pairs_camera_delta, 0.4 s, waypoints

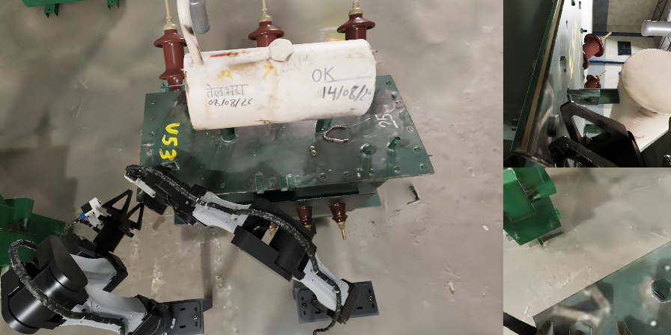R -304 66 827, -77 -5 64, 41 -81 42, 41. L -324 92 794, 41 -81 43, 0 -47 -88, 91. Camera 803, -1 -38 -92

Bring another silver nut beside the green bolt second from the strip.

R: position x=+14 y=+8 z=-23 rotation rx=-1.6 ry=+0.3 rz=-1.5 grip=+1 | L: position x=-2 y=+27 z=+10 rotation rx=-5.5 ry=+4.1 rz=-3.1 grip=-1
